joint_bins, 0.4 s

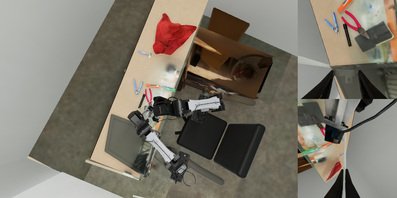R joints 29 90 104 -75 31 -72, 348 -133 314, 61 -24 -76, 79 14 59, 7. L joints -26 114 103 -55 10 81, 413 -7 163, 29 -33 -90, -89 26 -38, 57. Camera 328 23 1463, 5 -12 -99, -93 -36 0

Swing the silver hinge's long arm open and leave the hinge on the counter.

129 128 128 128 128 129 0 128 128 128 129 128 128 46
